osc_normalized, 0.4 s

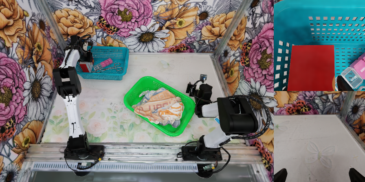R 384 -338 99, 92 -21 -33, -19 -98 7, 92. L 611 385 84, 57 -3 -82, -4 -100 1, 56. Camera -183 27 888, 55 1 -84, 1 -100 0

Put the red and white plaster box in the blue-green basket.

[-0.044, -0.001, 0.064, 0.000, 0.104, -0.002, -1.00, -0.045, -0.003, 0.044, -0.011, 0.066, -0.004, -0.23]
